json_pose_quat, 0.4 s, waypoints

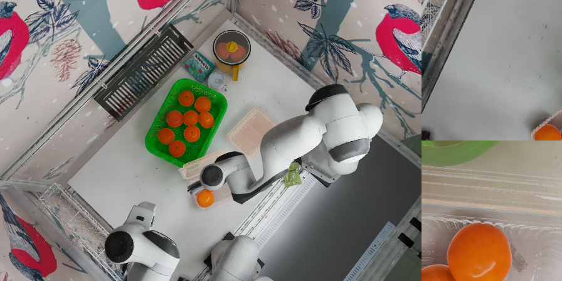R 262 113 157, 1 -1 -100, -36 -93 1, 78. L 299 396 452, 0 -1 -100, 42 -91 1, 0. Camera 211 190 1523, 12 -14 -98, -74 -67 1
{"right": {"position": [0.262, 0.113, 0.157], "rotation": [0.005, 0.983, -0.184, 0.005], "gripper": 0.078}, "left": {"position": [0.299, 0.396, 0.452], "rotation": [0.003, 0.977, 0.214, 0.002], "gripper": 0.000}}

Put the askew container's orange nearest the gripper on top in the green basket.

{"right": {"position": [0.266, 0.119, 0.079], "rotation": [0.002, 0.984, -0.176, -0.001]}, "left": {"rotation": [0.003, 0.977, 0.213, 0.002]}}
